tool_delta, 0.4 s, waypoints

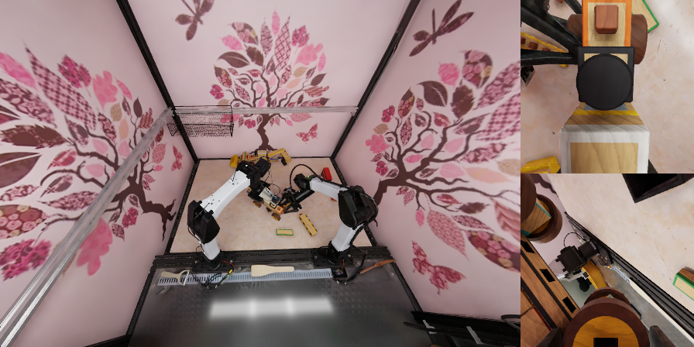R 125 735 367, -80 44 -41, 56 79 -24, 62. L 23 666 388, 32 95 0, -59 20 -78, 31. Camera 871, 0 77 64, 100 0 0

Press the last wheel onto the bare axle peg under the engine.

R494494435483508488501 L512503506499498470469
